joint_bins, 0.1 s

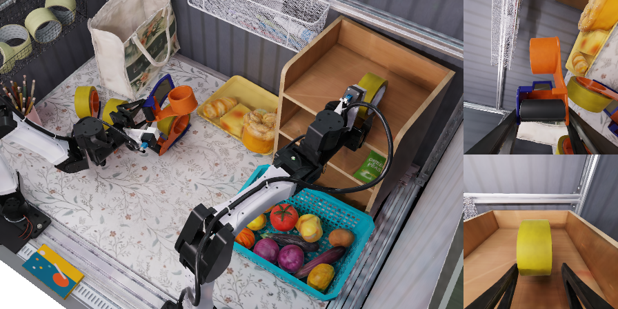R joints -14 98 91 0 -8 -1, 538 -416 375, 99 -11 -11, -11 -99 0, 63. L joints -39 92 30 61 -31 74, 380 115 190, 99 -12 0, -3 -26 -97, 60. Camera -249 -593 1248, 49 33 -81, 55 -83 -1

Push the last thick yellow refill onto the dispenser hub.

128 128 128 128 128 128 181 128 128 128 128 128 128 55
